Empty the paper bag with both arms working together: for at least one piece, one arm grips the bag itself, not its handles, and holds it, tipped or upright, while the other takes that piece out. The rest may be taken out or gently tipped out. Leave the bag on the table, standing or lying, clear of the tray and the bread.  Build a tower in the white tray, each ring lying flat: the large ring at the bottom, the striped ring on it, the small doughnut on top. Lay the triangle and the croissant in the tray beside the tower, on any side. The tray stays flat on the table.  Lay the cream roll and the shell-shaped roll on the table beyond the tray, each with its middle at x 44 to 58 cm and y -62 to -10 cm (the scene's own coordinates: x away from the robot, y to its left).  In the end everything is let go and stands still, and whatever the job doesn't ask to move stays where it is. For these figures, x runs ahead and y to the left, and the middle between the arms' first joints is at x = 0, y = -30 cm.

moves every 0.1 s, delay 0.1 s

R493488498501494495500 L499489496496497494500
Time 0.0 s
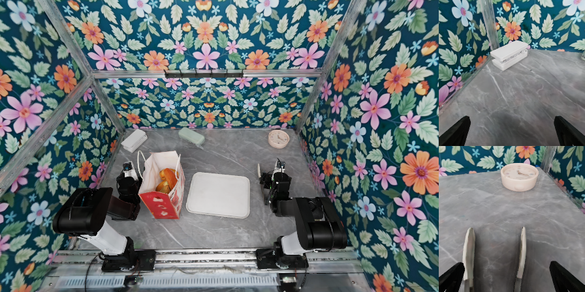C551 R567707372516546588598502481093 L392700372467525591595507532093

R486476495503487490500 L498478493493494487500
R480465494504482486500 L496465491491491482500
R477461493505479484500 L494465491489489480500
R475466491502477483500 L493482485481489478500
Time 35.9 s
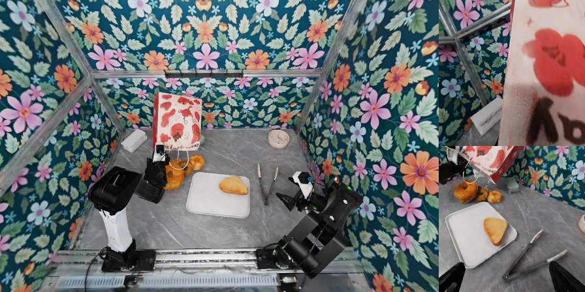C551 R562672337432535564569501572092 L421677394474485595590531530005

L504497501
L502498500
hold
hold
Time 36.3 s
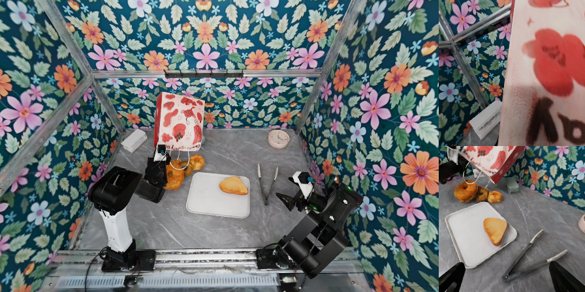C551 R562672337432535564569501572092 L422677394476485596590534528005

hold
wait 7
L486483503497497505495
L472467505493494511495
L463457501488492518495
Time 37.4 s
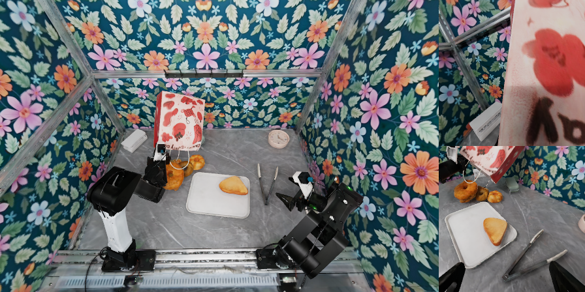C551 R562672337432535564569501572092 L420670394475481595589534530005

L457465497482490522495
L464493492475491524495
L469516491470492524495
L476530494470494521495
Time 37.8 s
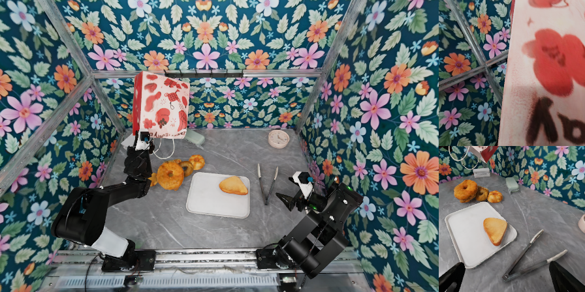C551 R562672337432535564569501572092 L406647388467476591579546541005

L475535489470494520495
L473537484470494519495
L474537483472494517495
L473534480474494517495
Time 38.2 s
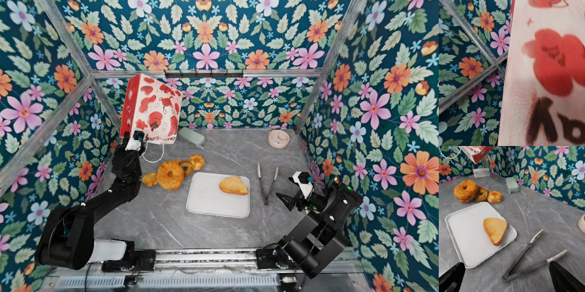C551 R562672337432535564569501572092 L397644382463482591567563540005

L472536479474493517495
L474538480474494516495
L472537479474493516495
L471537478474494516495
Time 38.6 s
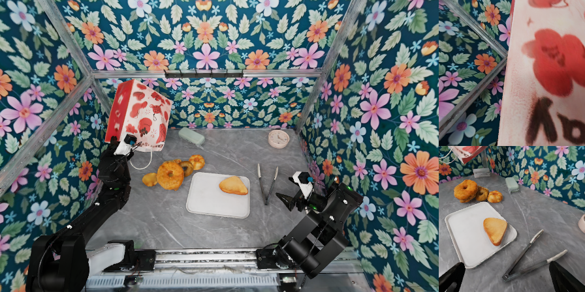C551 R562672337432535564569501572092 L388642373458484589554575538005

L473539481474494514495
L473546482474494514495
L473554483474494514495
L473559484474494512495
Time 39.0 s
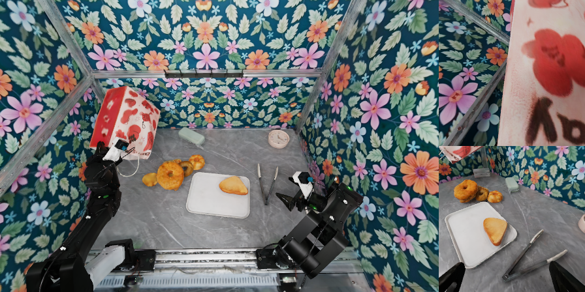C551 R562672337432535564569501572092 L379643364452486587538586535005

L473560484475495512495
L474557484477495512495
L474557483479495511495
L474555484481496512495
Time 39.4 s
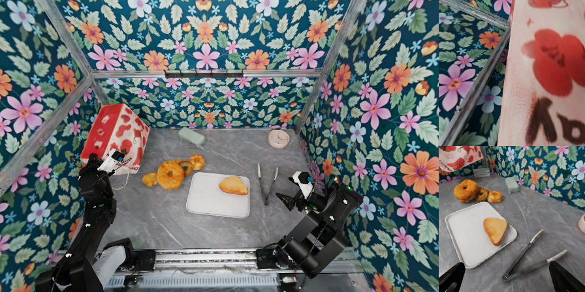C551 R562672337432535564569501572092 L370654357446493584524594523005

L474551483483496512495
L474548484484496512495
L485544491487498508495
L494539497490501504495
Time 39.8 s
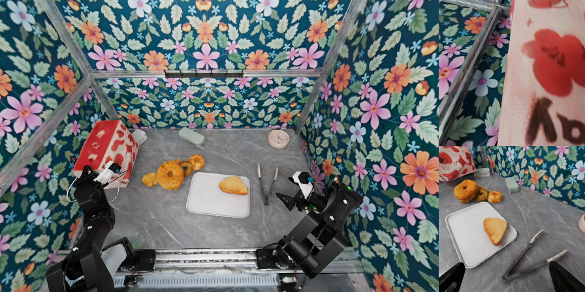C551 R562672337432535564569501572092 L361665351441496581511599513005

L500534501493502501495
L500534501494501499495
L499536499495500498495
L498537498495499497495
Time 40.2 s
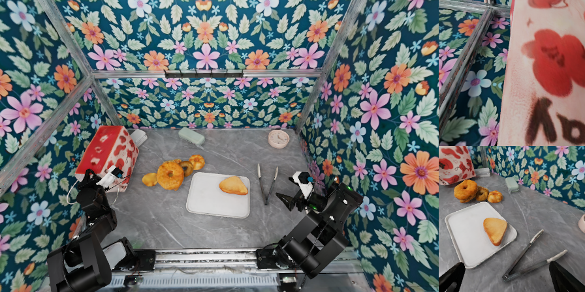C551 R562672337432535564569501572092 L362670352443495582508599512005

L498530498495499497495
L498521498495499497495
L498516497496499498540
L498520497494499497540
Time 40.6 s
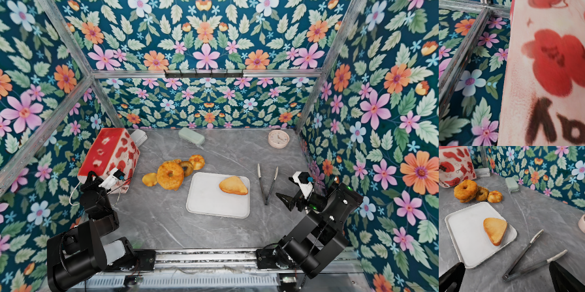C551 R562672337432535564569501572092 L362672352444493582507599513017

L498523498493499496532
L498527498491499495507
L498527498491499495500
L498523498492499496500
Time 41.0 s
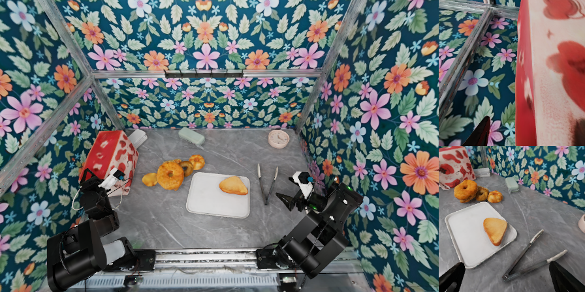C551 R562672337432535564569501572092 L362673351443494582508599512049

L499517499494499497500
L499510500496499498500
L496505491498502499500
L493502482500505500500
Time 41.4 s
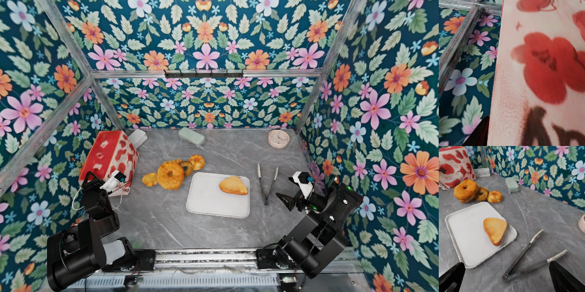C551 R562672337432535564569501572092 L361678351443501582511599507049

L492499477501507500500
L498496482502509501500
L504495489502511501500
L507497496502510500500
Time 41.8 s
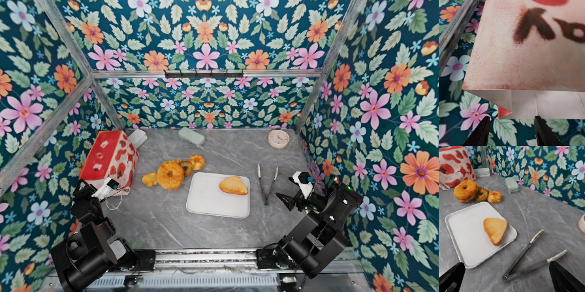C551 R562672337432535564569501572092 L356679342443501582511599506049

L507497497502509500500
L506496497502508500500
L503495494502506500500
L503494494503506500500
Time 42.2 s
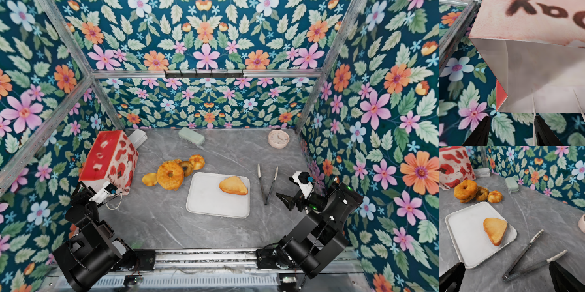C551 R562672337432535564569501572092 L355680340448502585511599505049

L503494494502506500500
L503496494502506499500
L504495497502505500500
L505496500502505499500
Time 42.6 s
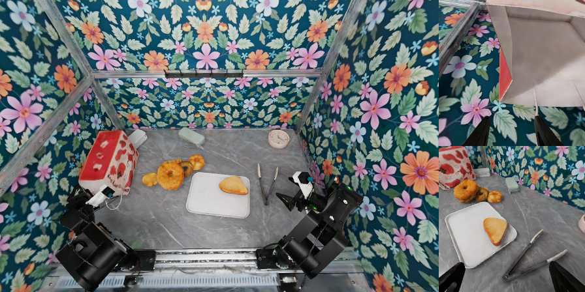C551 R562672337432535564569501572092 L355679337450501587511599505049

L505497501502504499500
L503497501502502499500
L502497501
L502496500
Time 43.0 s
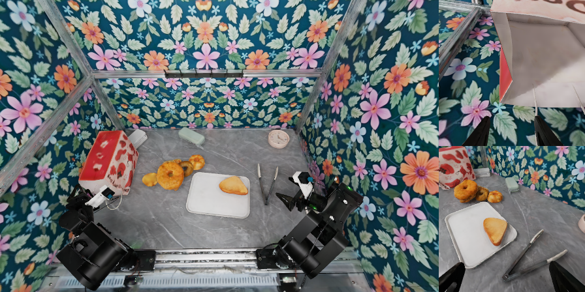C551 R562672337432535564569501572092 L355679337452501588512599505049

L502497500
L502497500
L501498500
L500497501
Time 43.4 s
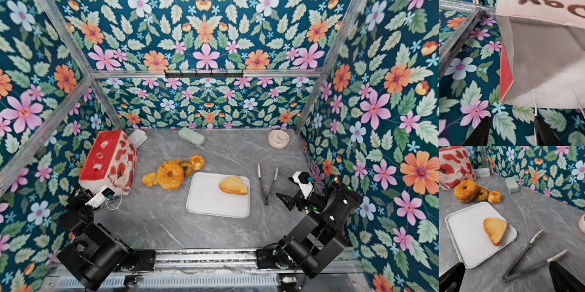C551 R562672337432535564569501572092 L356679337453501588513599506049

L500497500
L500497500
L500497500
hold
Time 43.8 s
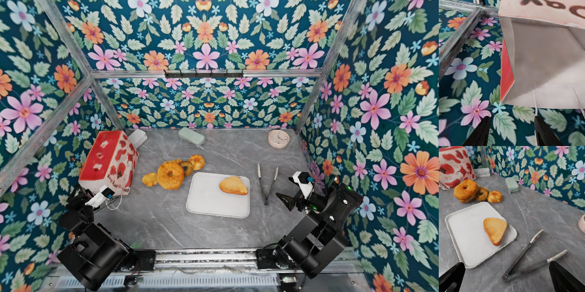C551 R562672337432535564569501572092 L356678337453500588513599506049

hold
hold
L512491497493500497500
L524483495485500493500
L535479494480500490500
